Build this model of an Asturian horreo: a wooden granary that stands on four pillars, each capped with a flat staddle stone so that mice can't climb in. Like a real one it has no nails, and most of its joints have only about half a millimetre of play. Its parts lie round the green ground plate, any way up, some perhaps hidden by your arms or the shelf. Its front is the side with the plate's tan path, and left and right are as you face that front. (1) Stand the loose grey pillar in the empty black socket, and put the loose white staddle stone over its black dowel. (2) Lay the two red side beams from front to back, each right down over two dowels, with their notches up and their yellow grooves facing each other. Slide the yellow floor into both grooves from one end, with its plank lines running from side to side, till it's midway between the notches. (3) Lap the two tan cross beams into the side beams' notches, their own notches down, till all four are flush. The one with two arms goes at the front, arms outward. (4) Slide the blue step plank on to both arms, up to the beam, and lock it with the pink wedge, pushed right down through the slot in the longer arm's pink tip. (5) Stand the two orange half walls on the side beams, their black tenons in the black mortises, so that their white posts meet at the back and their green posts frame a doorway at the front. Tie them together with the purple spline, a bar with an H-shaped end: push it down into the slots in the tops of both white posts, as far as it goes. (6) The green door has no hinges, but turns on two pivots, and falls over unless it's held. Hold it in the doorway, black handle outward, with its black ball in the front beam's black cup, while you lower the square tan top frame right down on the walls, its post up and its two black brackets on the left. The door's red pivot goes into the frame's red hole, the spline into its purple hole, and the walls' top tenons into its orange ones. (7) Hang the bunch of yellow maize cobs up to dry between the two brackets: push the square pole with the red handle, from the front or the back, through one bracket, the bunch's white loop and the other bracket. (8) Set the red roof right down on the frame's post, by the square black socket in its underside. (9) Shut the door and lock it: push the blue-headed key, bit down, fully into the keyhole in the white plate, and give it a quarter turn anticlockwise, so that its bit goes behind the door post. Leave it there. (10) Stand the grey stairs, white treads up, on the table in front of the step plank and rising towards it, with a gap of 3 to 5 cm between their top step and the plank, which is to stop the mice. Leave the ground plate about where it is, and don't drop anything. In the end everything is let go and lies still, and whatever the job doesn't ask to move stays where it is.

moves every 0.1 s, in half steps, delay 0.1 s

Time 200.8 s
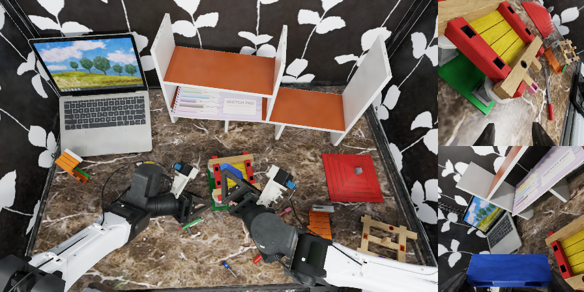C560 R510650311461521590564577509073 L494685309580556521557437448037

R546624456524512391490 L495550486475496509500
R551618455526510391490 L497530490484498507500
R551600455527508399490 L498516494492500504500
R548586457527506409490 L498514494492500504500
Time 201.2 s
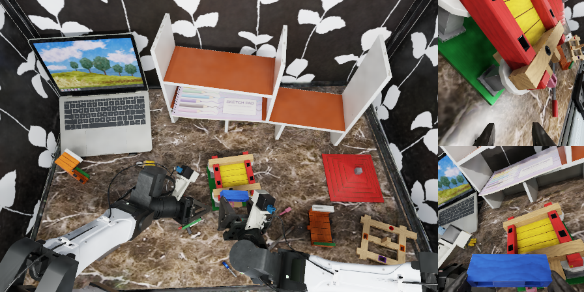C560 R513668304474527593592535515073 L493690308579559518559434453037

R536572470524504433490 L498514494494500504500
R525562483519502453490 L498514494494500504500
R524556499512502469490 L498514494494500504500
R524552507507502480490 L500512494494500504500
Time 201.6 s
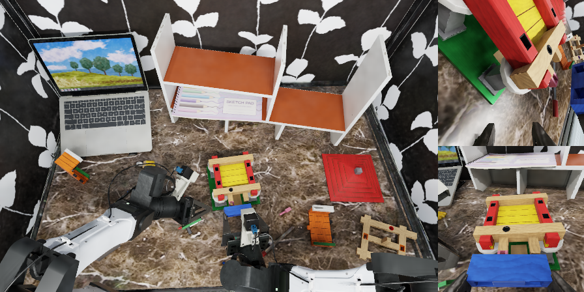C560 R515680300480527594598506519073 L493691308578560517560434455037

R522532507507504488490 L500506496
R518518505506504492490
R516506503504504496490
R518504503504504496490 L502496502
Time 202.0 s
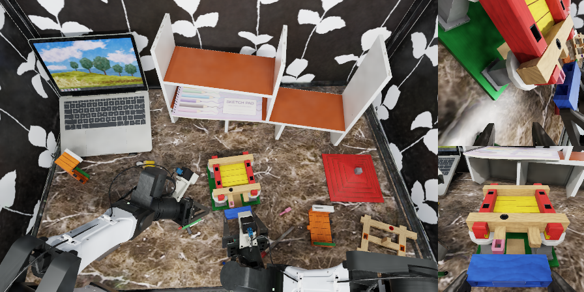C560 R515684300480527594598503520073 L493692307578561516561434456037

R518506503504504494490 L502496504
R520506503504504494490 L502496504
R518506501504504494490 L502496504
R514504501502504494490 L502496504
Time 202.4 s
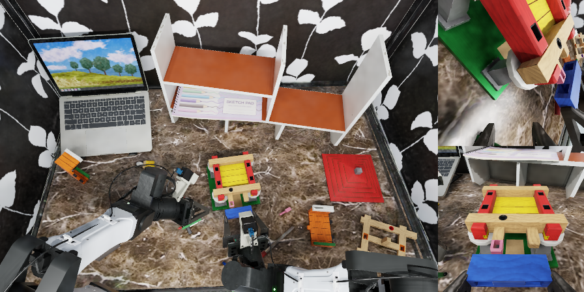C560 R516684300481526595598502519073 L493692307578561516561434457037

R508502500 L502496504
L502498502
hold
hold
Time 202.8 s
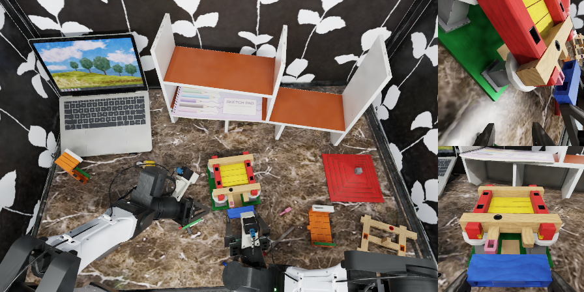C560 R517684301482525595598501518073 L493692307578561517561434456037

hold
hold
hold
hold
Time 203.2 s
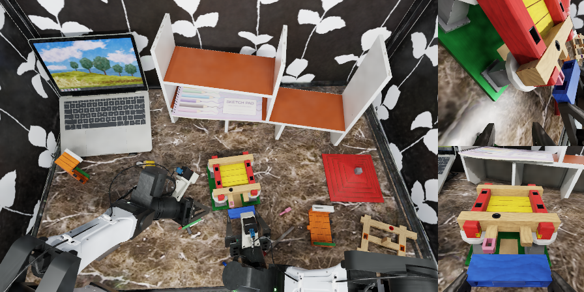C560 R518685301483526595598499518073 L493692307578561516561434456037

hold
R496498500
R494496504500500506490
R492494508498500506490
R492494508498500506490
R490494507498500506490
R488494503498498506490
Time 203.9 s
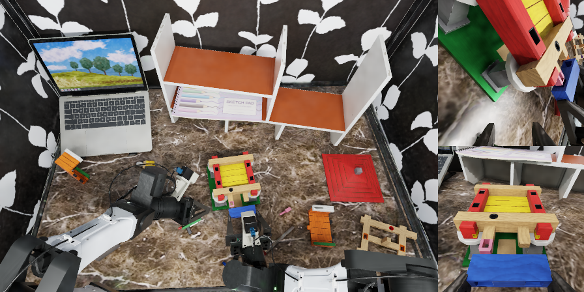C560 R518685301484526595599499517073 L493692307578561517561434456037

R488494501498498506490
R488494501498498506490
R488494501498498506490
R490496501498498506490
R492498502
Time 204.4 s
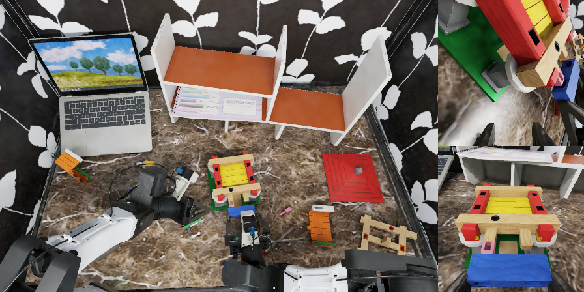C560 R517684302483526595599501517073 L493692307578561517561434456037

R496498500
R496496500
hold
hold
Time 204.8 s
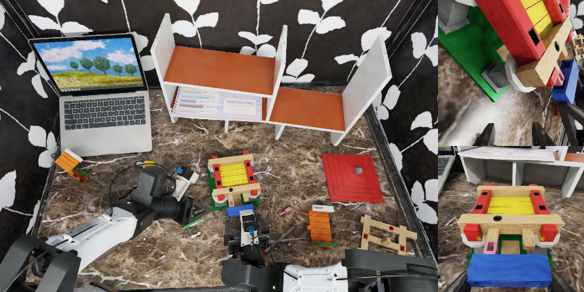C560 R517684302483527595598502518073 L493692307578561517561434456037

hold
hold
R502498500
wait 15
R502502502
hold
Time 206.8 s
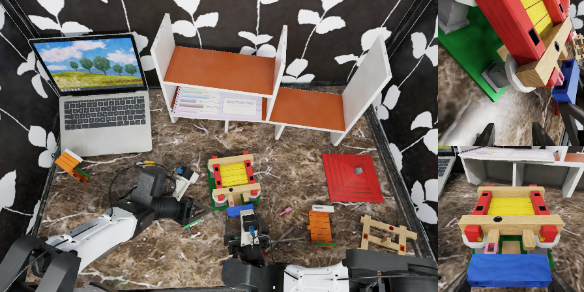C560 R517684302483527595598502517073 L493692307578561517561434456037

hold
hold
hold
hold
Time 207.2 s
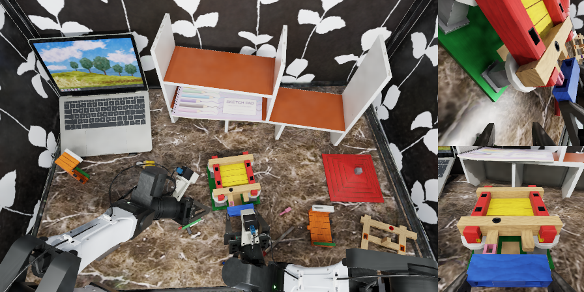C560 R517684302483526595598503517073 L493692307578561517561434456037

hold
R500504500
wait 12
R502504502
hold
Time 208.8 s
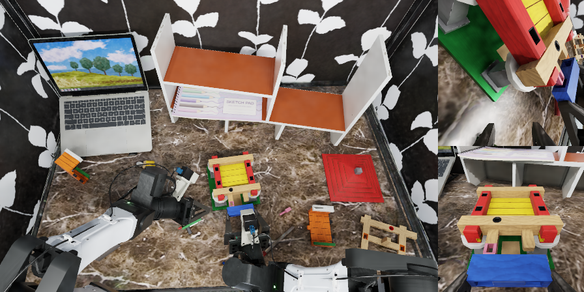C560 R517684302483527595598502517074 L493692307578561517561434456037

hold
hold
hold
R498498500
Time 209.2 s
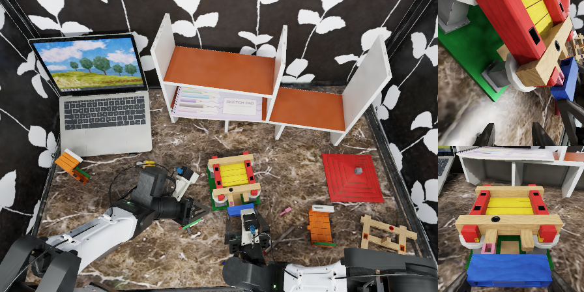C560 R517685302483527595598502517074 L493692307578561517561434456037

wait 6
R498496500
R498498500
R498498500
hold
R498496500
hold
R496496500
R496496500
R496496500
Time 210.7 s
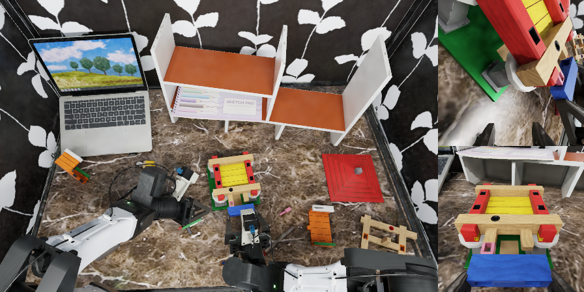C560 R517685302483527595598502517074 L493692307578561517561434456037

hold
hold
R498498502
R498496502
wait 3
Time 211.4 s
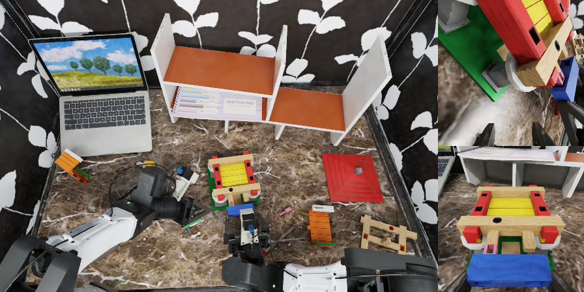C560 R517684302483527595598502517074 L493692307578561517561434456037

hold
R500498502
R500498504
R500498504
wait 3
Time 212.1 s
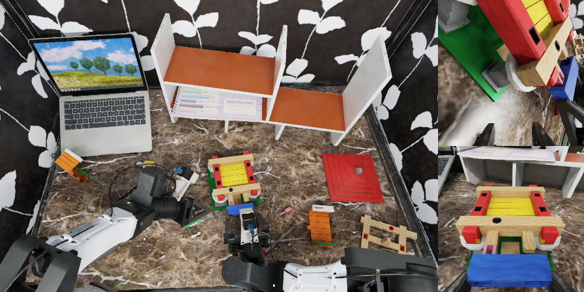C560 R517684303483527595598501518074 L493692307578561517561434456037

hold
R500498504
hold
hold
hold
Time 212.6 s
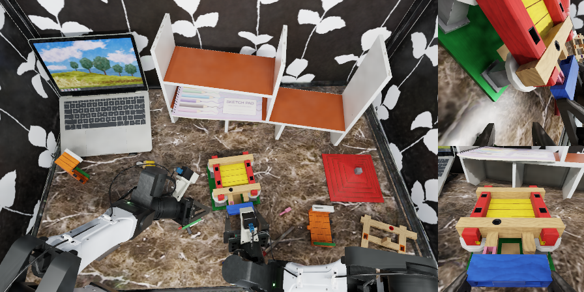C560 R517684303483527595598502517074 L493692307578561517561434456037

hold
R500500502502500500490
R502502504502500498490
R502502504
R502502504
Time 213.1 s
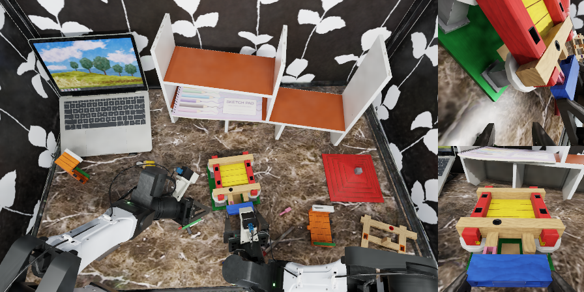C560 R517684303483526595598500518074 L493692307578561517561434456037

R502502504
R502502504
R502504504
R502504504
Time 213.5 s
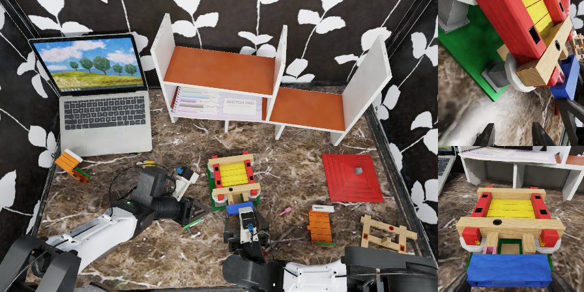C560 R517684303482526595598500518074 L493692307578561517561434456037

R502504502
R502504502
R502506498
R502506496
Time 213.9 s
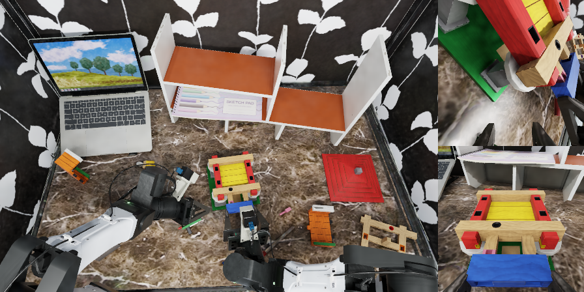C560 R516684304482526595598503518074 L493692307578561517561434456037

R502504496
R502504496
R504504498
R502504502
R502502506
R499502510
R497500514
R497500512
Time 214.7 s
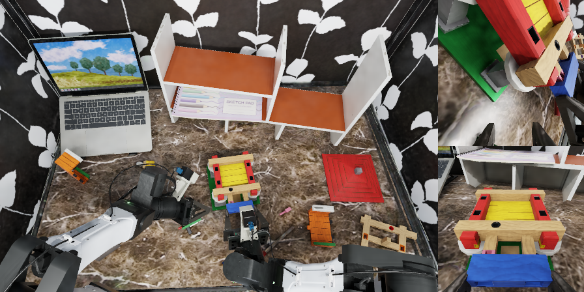C560 R517684305483526595598501517074 L493692307578561517561434456037

R495498510
R496496506
R496496506
R496496504
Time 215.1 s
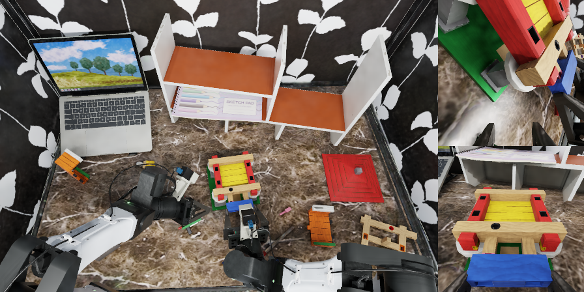C560 R517684305483526595598501518074 L493692307578561517561434456037

R496496504
R496496504
R496496504
R498498502
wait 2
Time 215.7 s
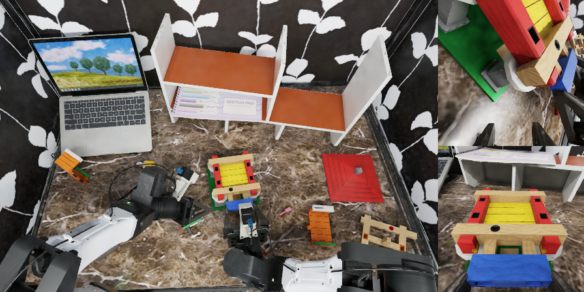C560 R516684306483526595598501517074 L493692307578561517561434456037

hold
R498500502
R498498506
R498498508
R497498512
R497498512
R497498512
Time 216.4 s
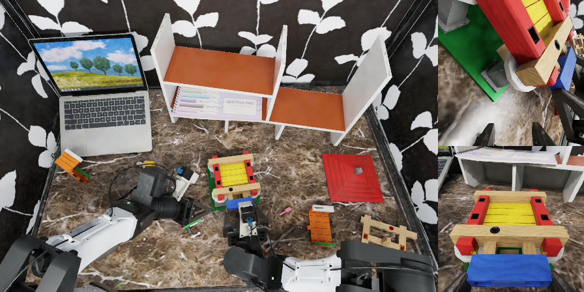C560 R516684307483526595598501518074 L493692307578561517561434456037

R498496508
R498496506
R498496504
R498496502
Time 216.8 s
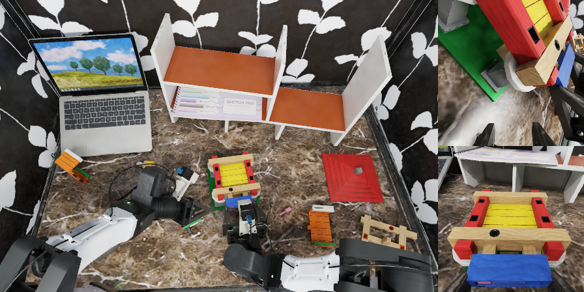C560 R516684308483527595598500518074 L493692307578561517561434456037

R498496502
R498496502
R500496502
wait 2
R500498502
R500498504
R497498510
R497498514
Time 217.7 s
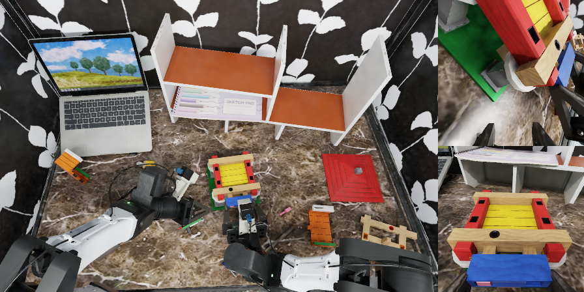C560 R516684309483526595598500518074 L493692307578561517561434456037

R497498518
R497498518
R497498514
R498496508
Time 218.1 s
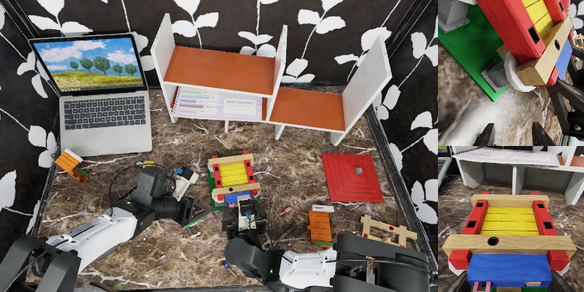C560 R515684311483527595598501518074 L493692307578561517561434456037

R498496502
R498496502
R500496502
R500496502
R498496502
R498496502
R500496502
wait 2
R498496502
hold
R500498500502500500514
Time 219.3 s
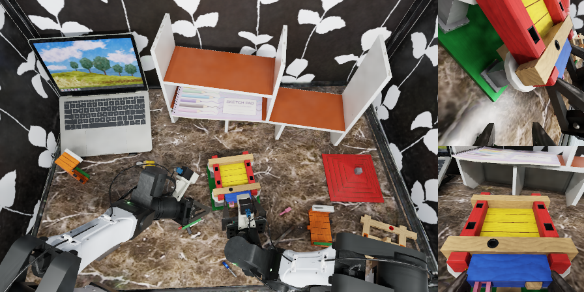C560 R515684311483527595598500518074 L493692307578561517561434456037

R500498500500500500514
R500500500500500500512
R506508496
R506508494
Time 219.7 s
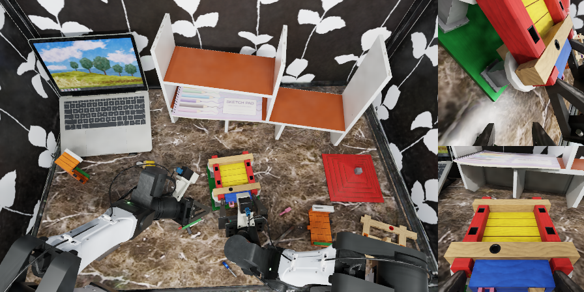C560 R515683312482525595598502518086 L493692307578561517561434456037

R506508494
R506508496
R506508496
R506508496
R506508496
R506508496
R506508496
R506508496
R506508496
R504504496
hold
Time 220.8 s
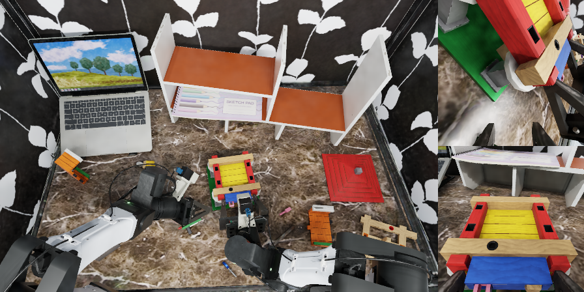C560 R516684312483526595598500518086 L493692307578561517561434456037

hold
hold
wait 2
R515504473498504496500
R533512446495506488500
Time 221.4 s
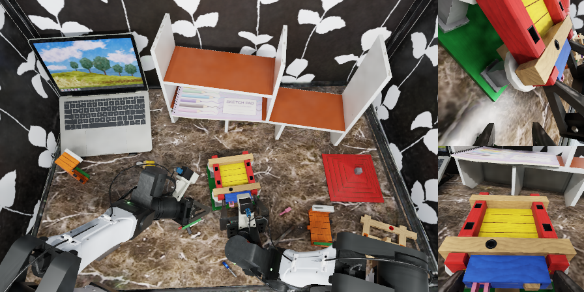C560 R516684312484527595598499517086 L493692307578561517561434456037

R531506448482506491500
R524498465472506494500
R527482511460514506500
R524472537447518515500
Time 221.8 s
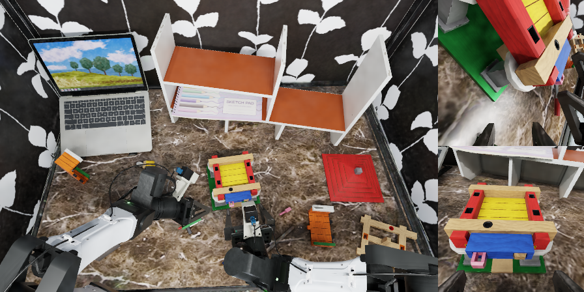C560 R519681305485536592599500516086 L493692307578561517561434456037

R547470549439526521460
R564476540433528522460
R581490516425532524462
R592498499418538528481
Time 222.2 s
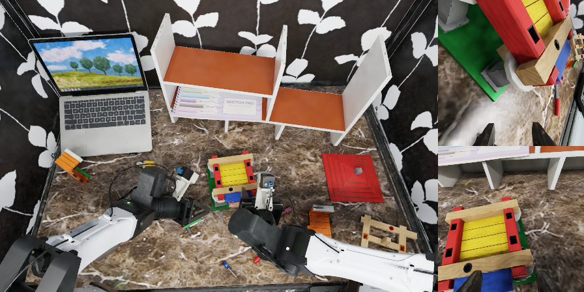C560 R528671317493557582598518495044 L493692307578561517561434456037

R597508477412546533493
R596514461408552537500
R583528446408556539500
R569534438410558539500
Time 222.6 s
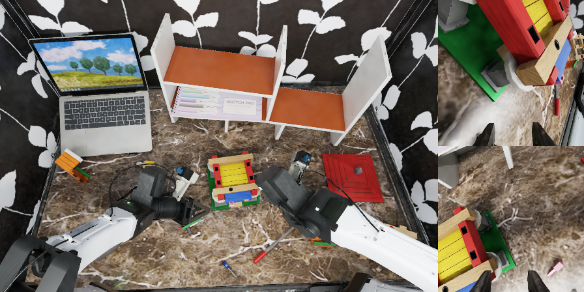C560 R545669319500583556587528459037 L493692307578561517561434456037

R548546434412558539500
R531556438412558537500
R517566453420556534500
R508566464426554530500
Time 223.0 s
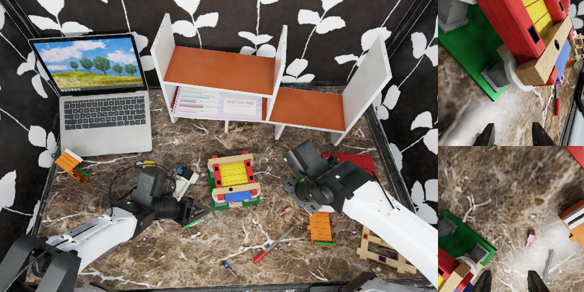C560 R555677314496598520563518425037 L493692307578561517561434456037

R497568484451540521500
R490570499469526514500
R490564493482512507500
R499564482484506501500
